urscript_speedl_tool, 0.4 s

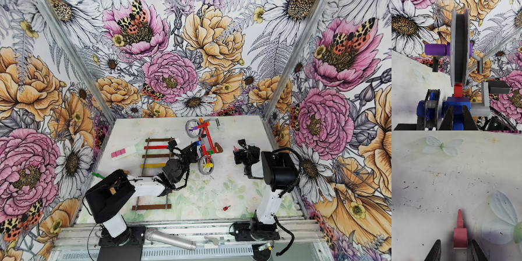R 257 863 537, -23 52 82, 96 0 27, 33. L -8 657 448, 47 -7 88, 59 -72 -37, 10. Camera 885, 0 77 63, 100 0 0

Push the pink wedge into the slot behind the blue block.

speedl(in_tool([0.000, 0.000, 0.018, 0.00, 0.00, 0.00]), a=5) # right
rq_move(167) # right
speedl(in_tool([-0.004, 0.000, 0.000, 0.01, -0.01, 0.00]), a=5) # left
rq_move(255) # left
